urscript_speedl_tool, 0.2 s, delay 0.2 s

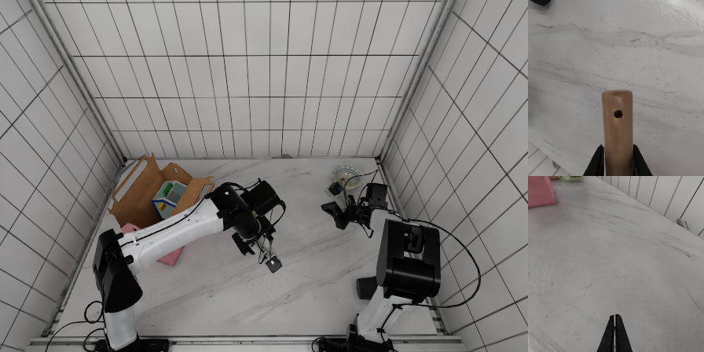R 201 791 540, -68 50 54, 61 -3 79, 0. L -9 715 363, 33 94 8, -80 32 -51, 22. Camera 898, -1 75 66, 100 1 0

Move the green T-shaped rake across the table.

speedl(in_tool([0.000, 0.000, 0.000, 0.00, 0.00, 0.00]), a=5) # right
rq_move(255) # right
speedl(in_tool([0.028, 0.055, 0.120, -0.34, 0.15, 0.33]), a=5) # left
rq_move(255) # left
